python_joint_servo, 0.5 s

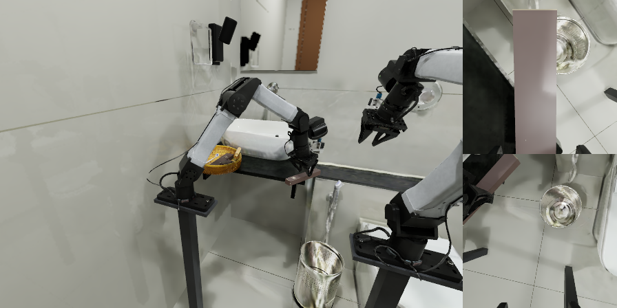R joints 14 63 70 -72 -7 8, 228 -231 225, 37 22 -90, 17 -97 -17, 39. L joints -49 126 96 -41 -4 -12, 330 -58 37, 27 -19 -94, -60 -80 -1, 49. Camera -502 -73 429, 86 36 -38, 39 -92 0
right.servo_j([0.246, 1.108, 1.214, -1.249, -0.122, 0.132])
right.gripper.move(0.039)
left.servo_j([-0.863, 2.192, 1.667, -0.720, -0.074, -0.214])
left.gripper.move(0.049)

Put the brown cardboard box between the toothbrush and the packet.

right.gripper.move(0.040)
left.servo_j([-0.859, 2.211, 1.631, -0.670, -0.074, -0.211])
left.gripper.move(0.042)
